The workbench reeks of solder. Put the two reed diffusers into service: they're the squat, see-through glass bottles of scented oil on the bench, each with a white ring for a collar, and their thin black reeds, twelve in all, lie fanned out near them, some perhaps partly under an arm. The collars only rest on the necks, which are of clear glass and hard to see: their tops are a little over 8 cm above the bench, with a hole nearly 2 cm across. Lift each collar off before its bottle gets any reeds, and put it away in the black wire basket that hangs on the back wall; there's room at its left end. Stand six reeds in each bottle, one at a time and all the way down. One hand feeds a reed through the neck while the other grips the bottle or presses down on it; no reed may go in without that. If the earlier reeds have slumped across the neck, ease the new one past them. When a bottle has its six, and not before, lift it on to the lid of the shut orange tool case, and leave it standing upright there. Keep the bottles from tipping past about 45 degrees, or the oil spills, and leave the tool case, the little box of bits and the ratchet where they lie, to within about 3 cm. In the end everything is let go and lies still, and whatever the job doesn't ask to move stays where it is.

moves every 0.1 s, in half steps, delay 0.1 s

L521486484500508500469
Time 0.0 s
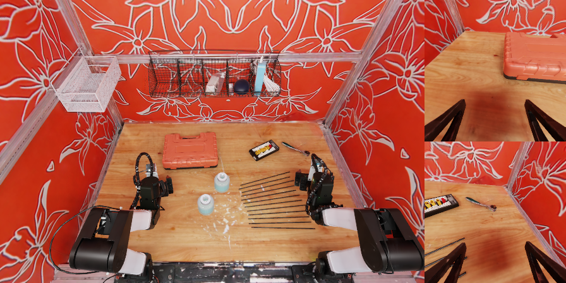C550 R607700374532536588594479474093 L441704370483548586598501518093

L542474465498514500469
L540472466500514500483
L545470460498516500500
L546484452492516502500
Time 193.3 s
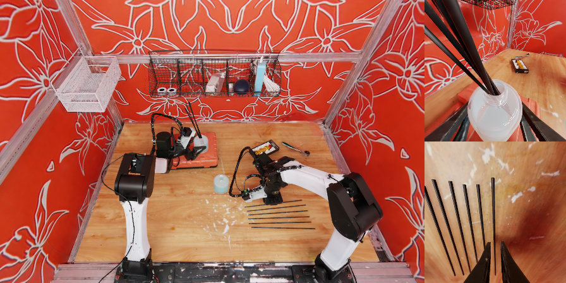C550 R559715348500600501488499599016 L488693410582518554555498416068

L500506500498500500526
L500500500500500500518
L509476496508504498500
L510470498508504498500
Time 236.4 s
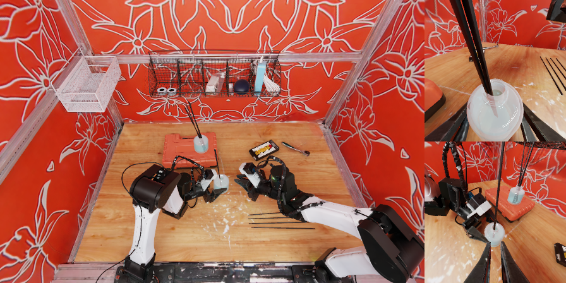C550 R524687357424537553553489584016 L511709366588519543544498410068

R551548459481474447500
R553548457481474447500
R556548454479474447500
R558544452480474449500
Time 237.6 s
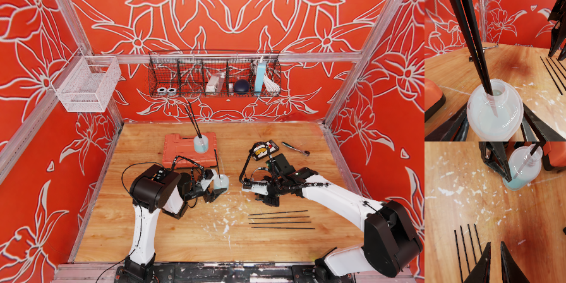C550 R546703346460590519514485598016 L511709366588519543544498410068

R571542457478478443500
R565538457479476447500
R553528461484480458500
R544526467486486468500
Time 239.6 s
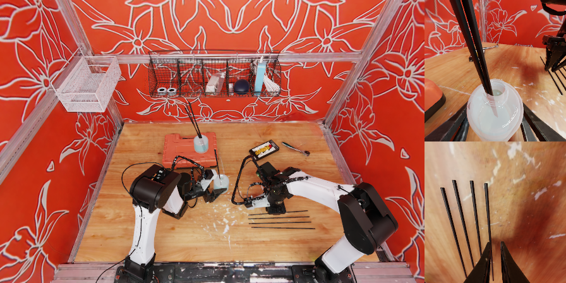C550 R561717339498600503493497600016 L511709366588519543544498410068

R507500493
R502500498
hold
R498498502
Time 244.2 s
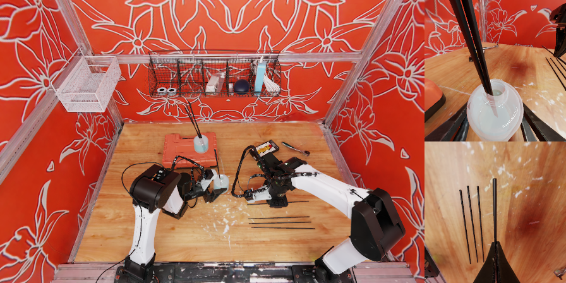C550 R558701342492599506495493600002 L511709366588519543544498410068

R458394523509520547499
R454390523512520551499
R452390526513520555499
R450390526515520554499
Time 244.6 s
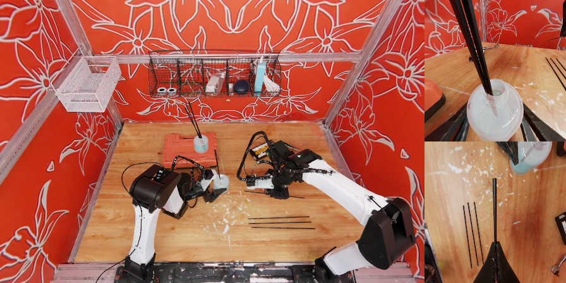C550 R553690345475596512504489599002 L511709366588519543544498410068

R449392529517520556499
R446390535520520557499
R444390538520520559499
R445388542522522561499
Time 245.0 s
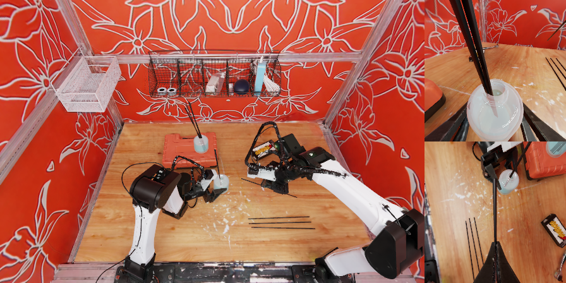C550 R547680348456588519516487598002 L511709366588519543544498410068

R443390540524522560499
R443394540525520562499
R442406536522520561499
R440412536522520561499
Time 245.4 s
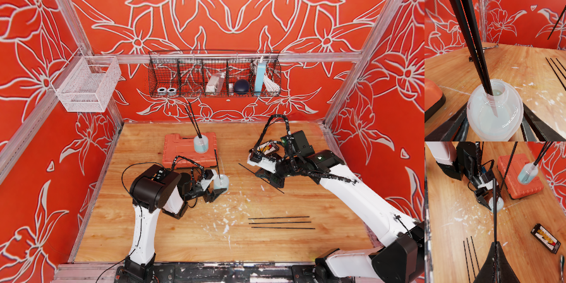C550 R539669353437571532532485594002 L511709366588519543544498410068

R438414537524520560499
R434410536527520562499
R430408536529518564499
R432406536529520566499
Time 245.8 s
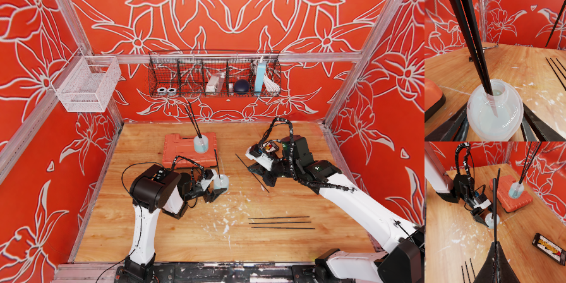C550 R532667356429557541543489590002 L511709366588519543544498410068

R436406537531522565499
R440404538533524565499
R442404538534526567499
R445410540534528567499
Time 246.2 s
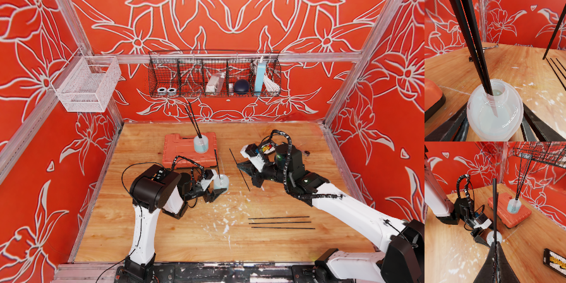C550 R521664359421533552553494585002 L511709366588519543544498410068

R451426542527524556499
R462432542523520544499
R474430542522516537499
R478434533520512531499
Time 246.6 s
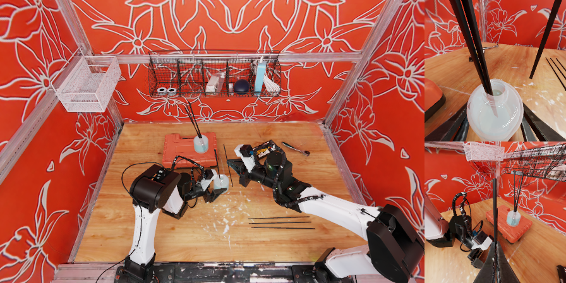C550 R513665364421518559559498580002 L511709366588519543544498410068

R480440524519510525499
R482444520517508523499
R483442518516506521499
R484444520514506522499
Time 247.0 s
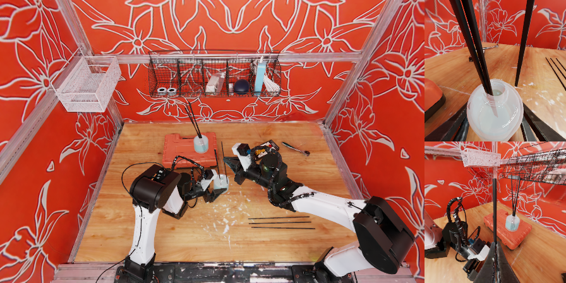C550 R511665366422514561561499579002 L511709366588519543544498410068

R483444518514506520499
R483442516514506520499
R488444513514506518499
R492446512511504516499
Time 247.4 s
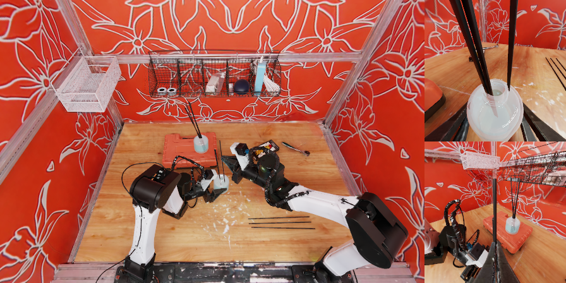C550 R509665367422511561562499579002 L511709366588519543544498410068

R494446509511504516499
R494446509511504516499
R494446509511504516499
R494446509511504514499
R493446507511504514499
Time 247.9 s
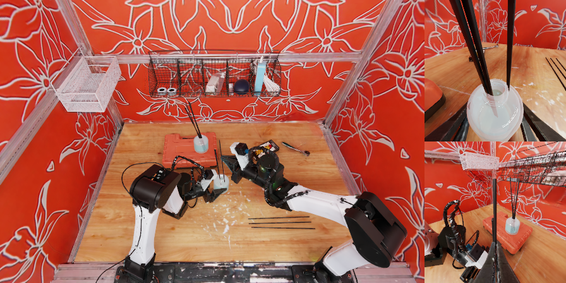C550 R509665368422511562562500578002 L511709366588519543544498410068

R495448505513502514499
R498452502513502512499
R500470502508500509499
R502488500
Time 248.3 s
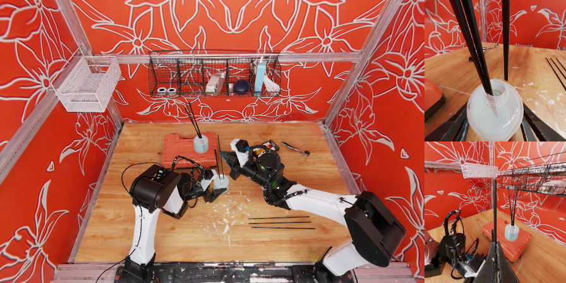C550 R507659369423503563563500577002 L511709366588519543544498410068

R504510497
R504520497495500495499
R504520497495500493499
R504520497495500493499
R504520497495500493499
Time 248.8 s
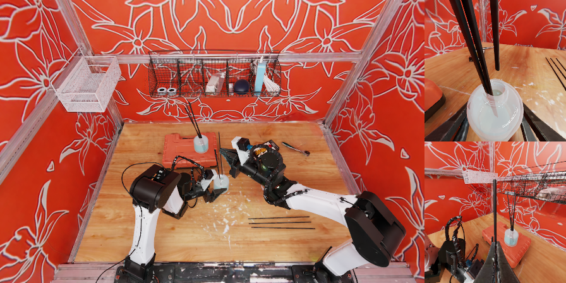C550 R507657369423500563563499577002 L511709366588519543544498410068

R504516497497500495499
R504510497
R504506497
R502502498
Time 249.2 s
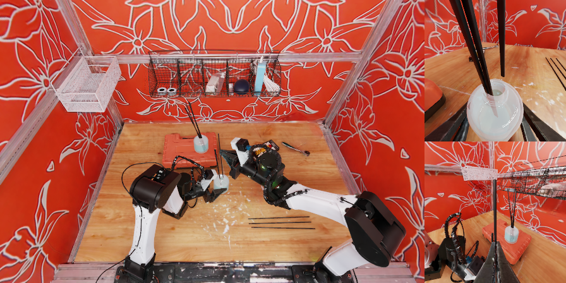C550 R507659369423503563563500577002 L511709366588519543544498410068

R502498500
hold
hold
hold
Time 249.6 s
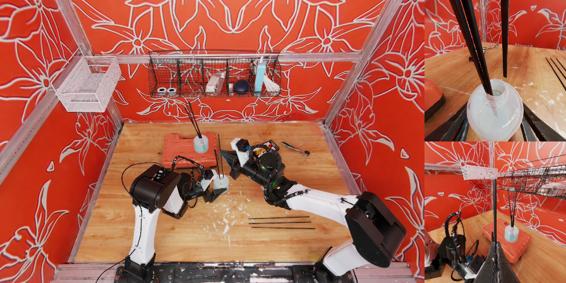C550 R507659369423503563563500577002 L511709366588519543544498410068

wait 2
R496504503
R493506505
R489510508
R488510511
R488514511
R490518510
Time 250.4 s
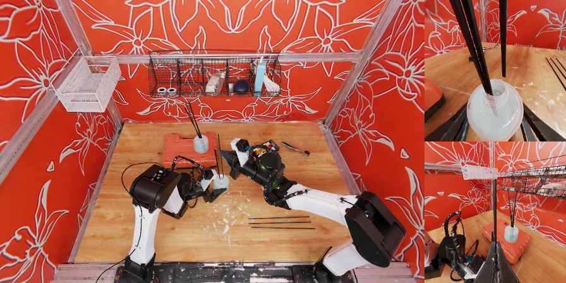C550 R507659369423503563563499577002 L511709366588519543544498410068

R489520508
R491522508
R493528505
R493532505
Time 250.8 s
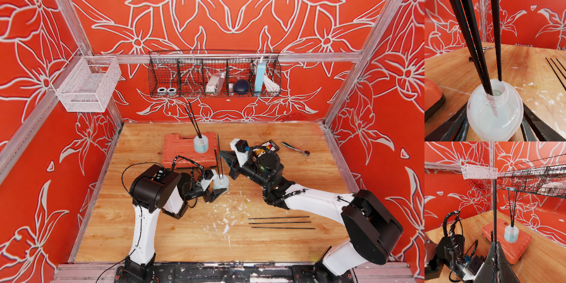C550 R507661369423503563563499577002 L511709366588519543544498410068

R493532505
R493530505
R493530505
R493524505
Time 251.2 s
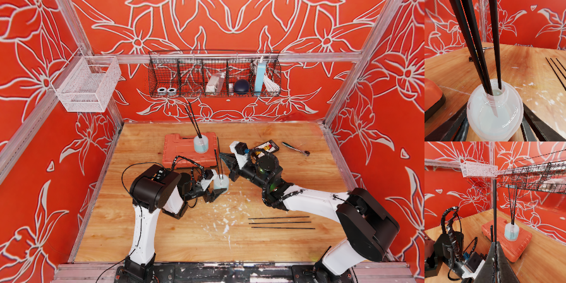C550 R507664369423503564564499577002 L511709366588519543544498410068

R493524505
R493526505
R493530505
R493534504
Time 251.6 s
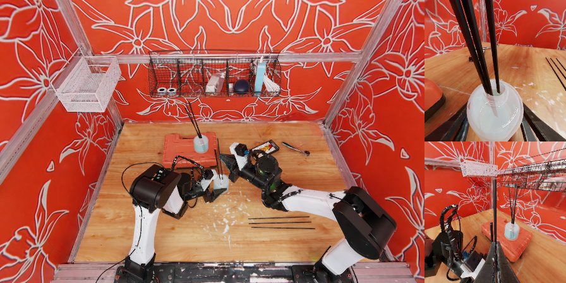C550 R507666370423502564564499577002 L511709366588519543544498410068

R493534504
R491532504502500500499
R491528504
R491528504
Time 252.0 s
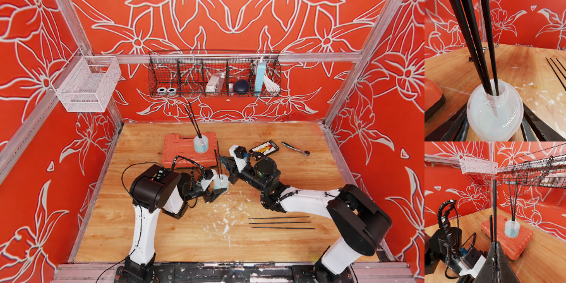C550 R507669370423503564564499577002 L511709366588519543544498410068

R493528504
R490530502502500500499
R490532502
R490532502
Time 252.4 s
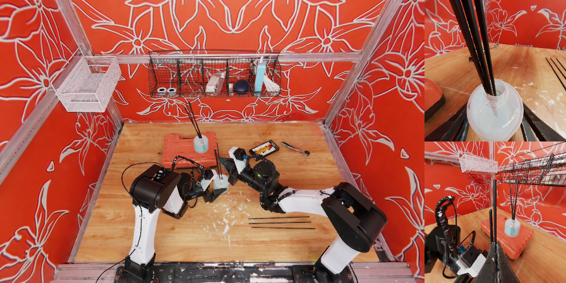C550 R506672370423503564563498577002 L511709366588519543544498410068

R492532502502500498499
R492530502
R492530502
R494532501
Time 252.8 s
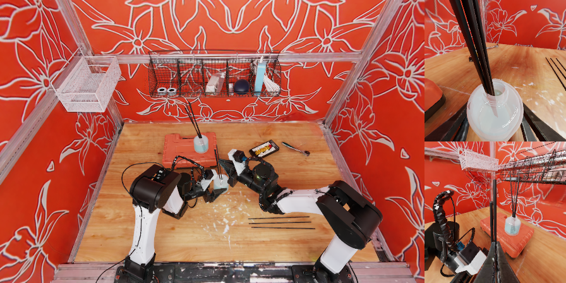C550 R506674370423503563563497577002 L511709366588519543544498410068

R494534501
R494534499
R494532499
R496526499
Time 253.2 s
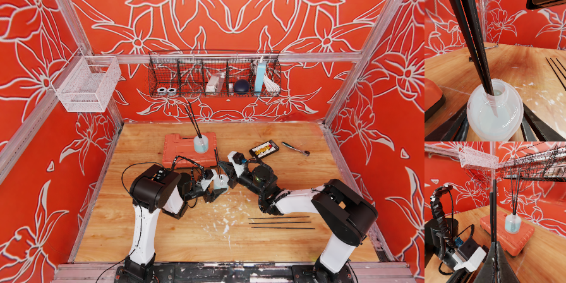C550 R506678370423503563563497577002 L511709366588519543544498410068

R494520501
R494516501
R494516501
R494516501
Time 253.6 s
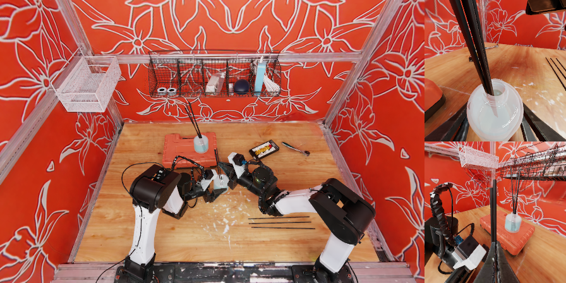C550 R507678370423502563563497577002 L511709366588519543544498410068

R494518501
R494516501
R496508501
hold
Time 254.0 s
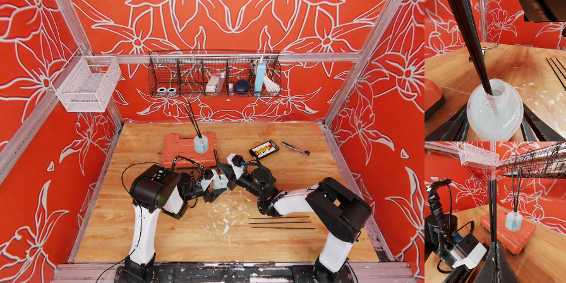C550 R506680370423503563563497577002 L511709366588519543544498410068

hold
hold
R500500500500498500515
R500500500500498500515
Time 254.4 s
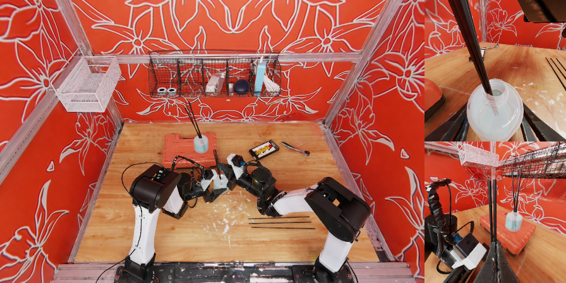C550 R506680370423503564563497577004 L511709366588519543544498410068

R500500500500498500511
hold
hold
hold
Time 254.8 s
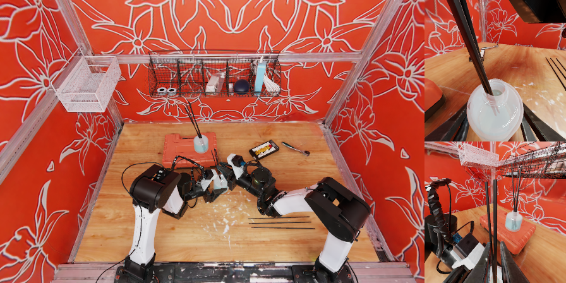C550 R506681370423503564563497577016 L511709366588519543544498410068

R523498483
R546498462499498496500
R547494460
R555482460500494488500
R557490460495490476500
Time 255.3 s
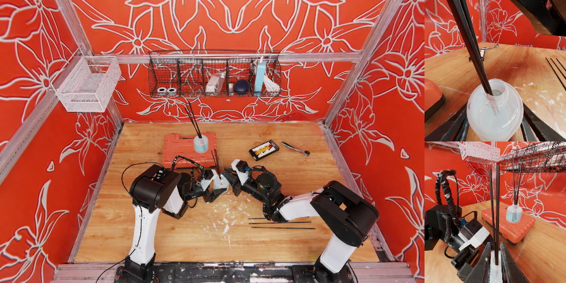C550 R511683365422506563563497578016 L511709366588519543544499410068

R549508462491490475500
R543528461485486466500
R539552462481482457500
R547564458475482448500
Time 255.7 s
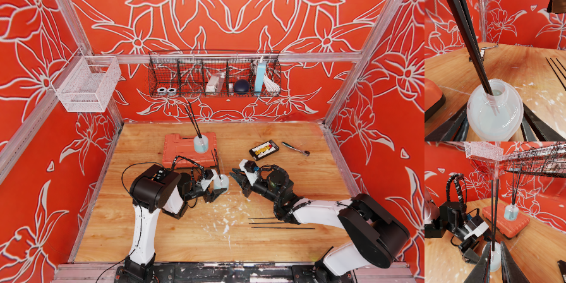C550 R520681360421517559558490581016 L511709366588519543544499410068

R548560456477480445500
R546556452477478445500
R546552454477478445500
R549552449475478446500
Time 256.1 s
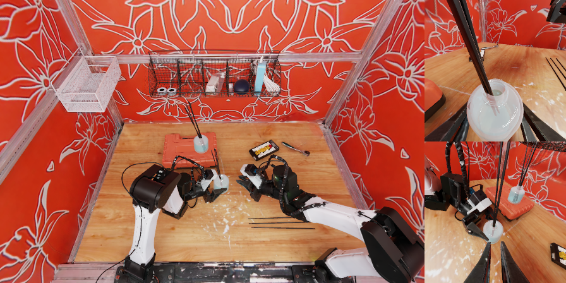C550 R526687356424538552550485585016 L511709366588519543544499410068

R553550447475478446500
R556548444475478448500
R558546444475478448500
R560542443475478448500
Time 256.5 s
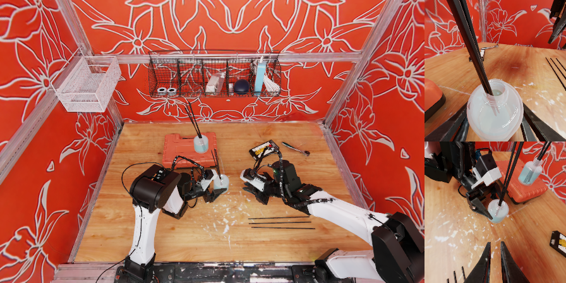C550 R534695351433564539536482591016 L511709366588519543544499410068

R560540445477480445500
R565544446477480445500
R567550446477482443500
R569552446474482442500
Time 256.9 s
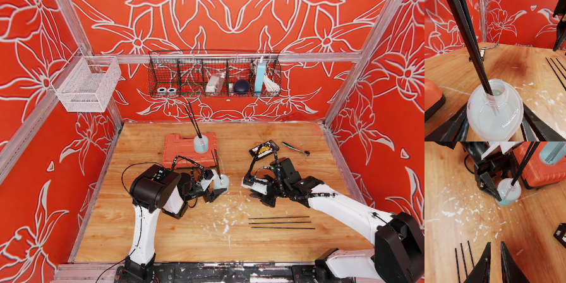C550 R541699346447580528523482596016 L511709366588519543544499410068

R569546446474482442500
R569540448477482443500
R568538444477480443500
R570538441477480443500
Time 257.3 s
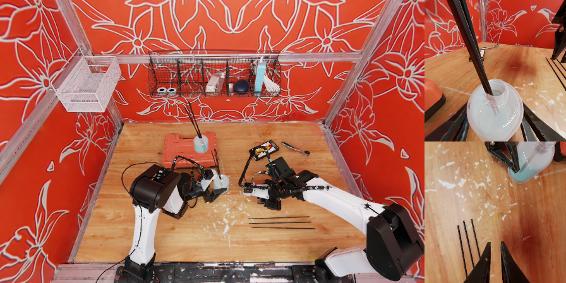C550 R550706342467593517512487598016 L511709366588519543544499410068

R568536444477480445500
R556524454481486457500
R546522462483488467500
R535520469487492474500
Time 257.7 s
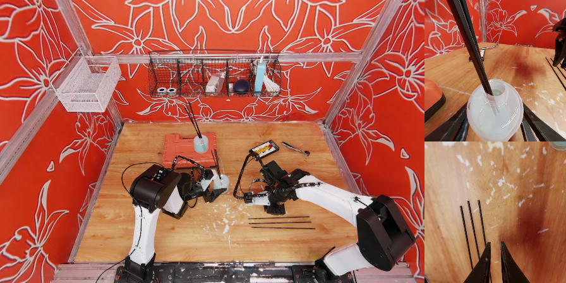C550 R556711338484598509503491600016 L511709366588519543544499410068

R529520472489492478500
R527518472490494482500
R527518470489494484500
R527520470489496484500
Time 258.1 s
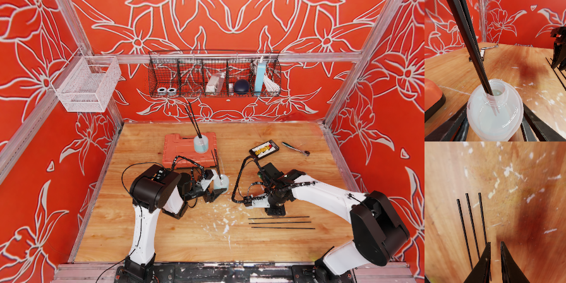C550 R558713337492599507500493600016 L511709366588519543544499410068

R525522471489496484500
R523522471489496484500
R523518471489496486500
R521512471489496488500
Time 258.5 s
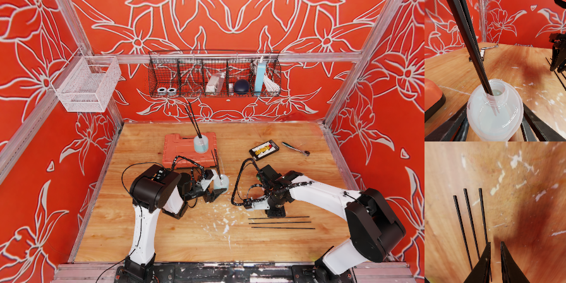C550 R559716336495600506499494600016 L511709366588519543544499410068

R519506474490496490500
R517504474490496492500
R517504474490498492500
R517504474490498492500
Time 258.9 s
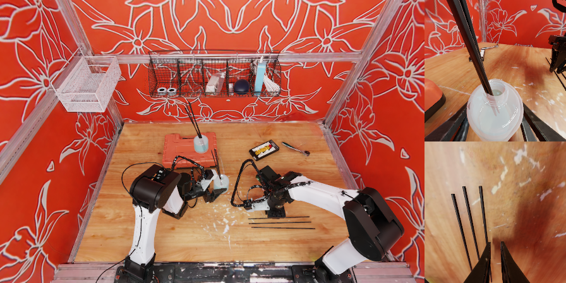C550 R559717336496600505498494600016 L511709366588519543544499410068

R515502475490498492500
R514502479493498493500
R509500486495498495500
R506500491
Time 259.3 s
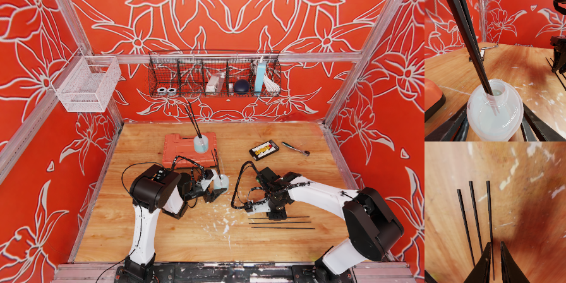C550 R561717333500600502497498600016 L511709366588519543544499410068

R502498498
hold
hold
hold
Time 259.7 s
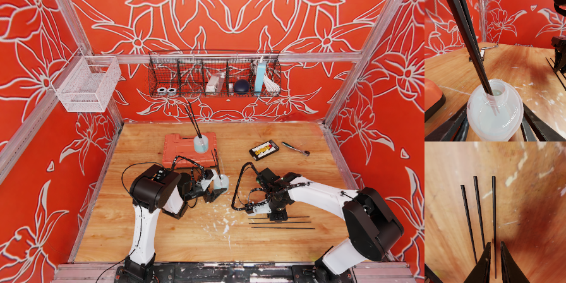C550 R562717333500600501497499600016 L511709366588519543544499410068

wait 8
R498504502
R498510500
R498516500
R498520498
R496516501
R496512503
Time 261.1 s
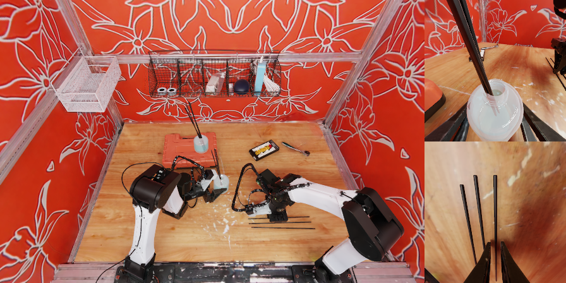C550 R562719332500600501496499600016 L511709366588519543544499410068

R496510503
R498510502
R500510500
R500510500
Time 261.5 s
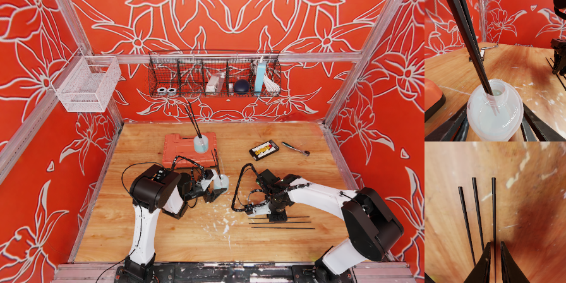C550 R561719333500600502496498600016 L511709366588519543544499410068

R500508498
R500506500
hold
hold
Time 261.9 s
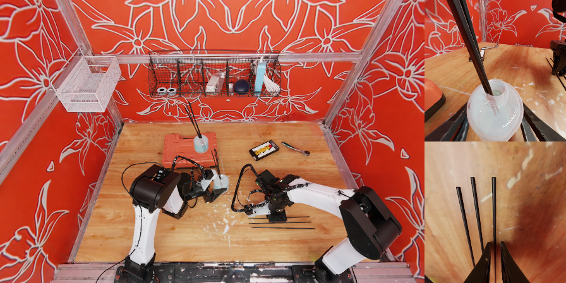C550 R561720333500600502496498600016 L511709366588519543544499410068

hold
hold
R500504500
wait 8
R500504500498500500484
R500504500498500500484
R501504494
R502504491
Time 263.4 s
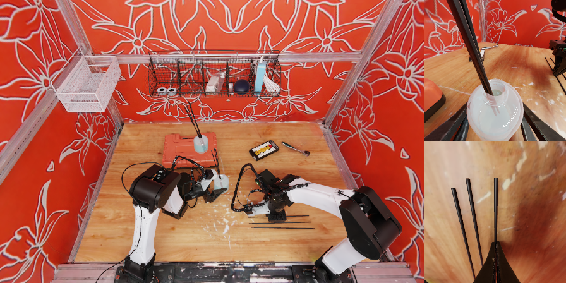C550 R561720334500600504496496600002 L511709366588519543544499410068

R502504491
R502504491
R502504491
R502504491
R502484491495500495499
R502464491496500491499
R502424491495500493499
R503388495498502498499
R489374508503508516499
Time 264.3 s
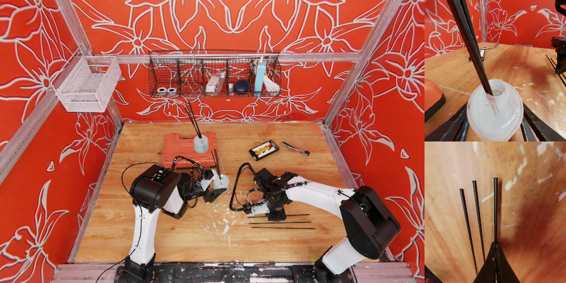C550 R560716334502600502495498600002 L511709366588519543544499410068

R480374512508514529499
R470382514508516539499
R467388517507518546499
R461390520510518549499
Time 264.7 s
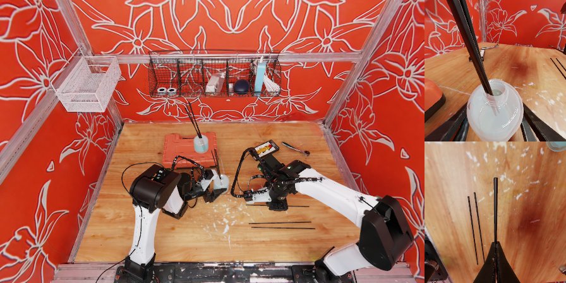C550 R556698339488599509501491600002 L511709366588519543544499410068

R460386522512518553499
R456386523513518555499
R454386527515518556499
R451388530517518556499
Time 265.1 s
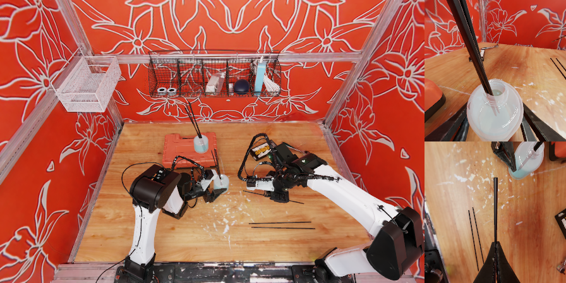C550 R551688342471594514511488599002 L511709366588519543544499410068

R449386532520518557499
R446386537520518559499
R447384539522518561499
R445386542525518562499
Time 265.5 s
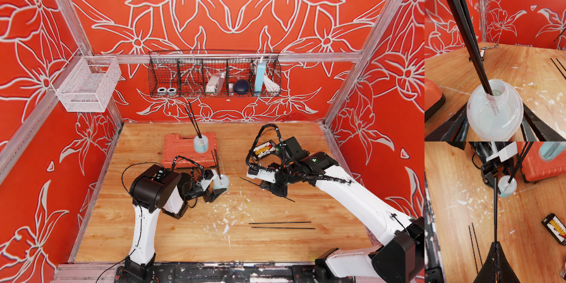C550 R545678346453585523523487596002 L511709366588519543544499410068

R445386540527518562499
R444396538527518562499
R446404537525518562499
R442410538525516562499
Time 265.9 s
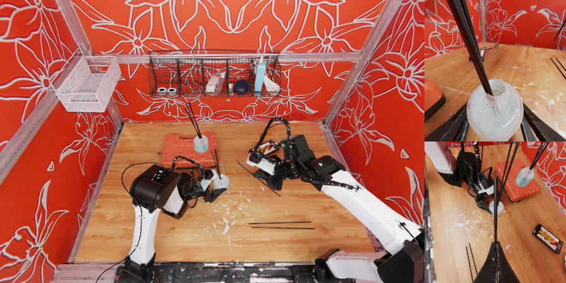C550 R537669352436567536538486592002 L511709366588519543544499410068

R438408539527516562499
R432406538529516564499
R432404536531516565499
R438402537533520565499
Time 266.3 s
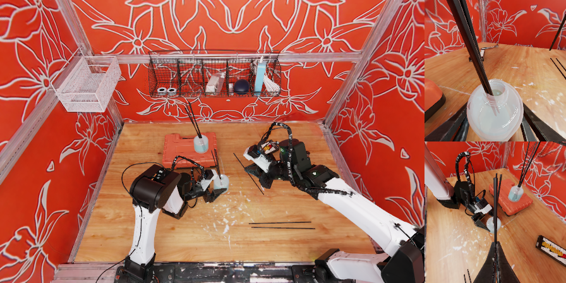C550 R529667355427552544547491588002 L511709366588519543544499410068

R443400540535522564499
R445404543536524566499
R448412545534524567499
R456426543529520553499
